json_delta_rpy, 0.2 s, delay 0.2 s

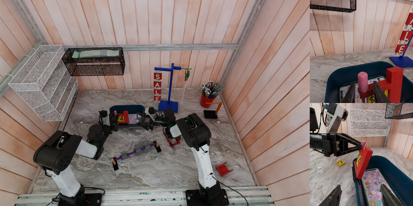R 400 24 123, 18 98 0, 98 -18 1, 60. L 418 170 146, 95 -32 -6, -31 -94 10, 28. Camera -114 -51 893, 64 -2 -77, -3 -100 0

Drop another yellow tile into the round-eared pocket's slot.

{"left": {"position": {"x": -5.6, "y": 1.1, "z": 1.9}, "rotation": {"roll": -0.1, "pitch": -0.2, "yaw": 0.0}, "grip": 0.31}}
